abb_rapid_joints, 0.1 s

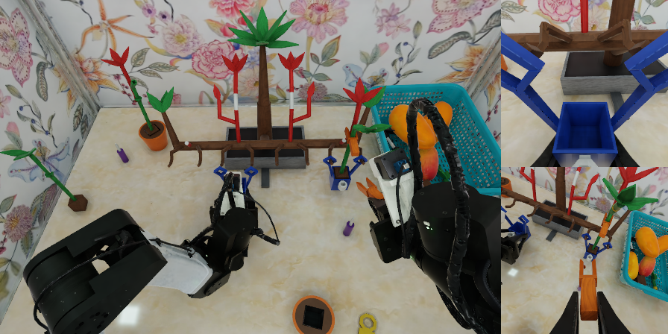R joints 41 51 55 -40 23 2, 255 -171 267, 82 19 -54, 35 -92 21, 13. L joints -45 113 40 51 -42 -15, 389 79 70, 96 -1 -27, -1 -100 -1, 42. Camera -2 -1 710, 59 7 -80, 4 -100 -5
T_ROB_R: MoveAbsJ [41.0,51.5,55.4,-39.8,23.3,1.7], vmax, fine, tool0;
T_ROB_R: g_MoveTo 13.4;
T_ROB_L: MoveAbsJ [-44.6,112.9,39.6,51.0,-41.9,-14.7], vmax, fine, tool0;
T_ROB_L: g_MoveTo 41.9;

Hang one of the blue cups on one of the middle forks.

T_ROB_R: g_MoveTo 0.0;
T_ROB_L: MoveAbsJ [-45.1,112.9,40.6,49.7,-44.7,-15.7], vmax, fine, tool0;
T_ROB_L: g_MoveTo 35.3;
